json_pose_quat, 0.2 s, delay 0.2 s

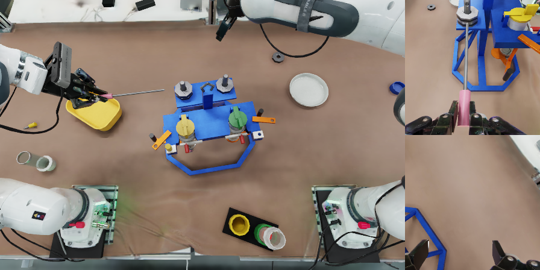R 602 -38 322, 13 29 -95, 87 -49 -3, 84. L 332 367 331, 10 -59 -80, -99 -16 0, 16. Camera -14 30 934, 33 2 -94, 0 -100 -2
{"right": {"position": [0.602, -0.038, 0.322], "rotation": [0.093, -0.852, -0.498, -0.132], "gripper": 0.084}, "left": {"position": [0.332, 0.367, 0.331], "rotation": [0.205, 0.722, -0.615, 0.242], "gripper": 0.016}}

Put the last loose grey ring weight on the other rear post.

{"right": {"position": [0.628, -0.099, 0.287], "rotation": [0.102, -0.854, -0.490, -0.138], "gripper": 0.085}, "left": {"gripper": 0.000}}
